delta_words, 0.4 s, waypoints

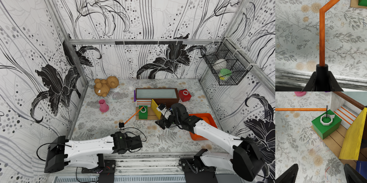R 151 771 405, -59 68 43, 64 8 76, 82. L -90 802 262, -7 89 44, 99 2 12, 17. Camera 908, 0 77 64, 100 0 0

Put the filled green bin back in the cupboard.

R right 14 up 6 near 23 tipaway 7 ccw 15 tipleft 5 open 1 L right 2 up 2 away 2 tipaway 1 cw 1 close 17
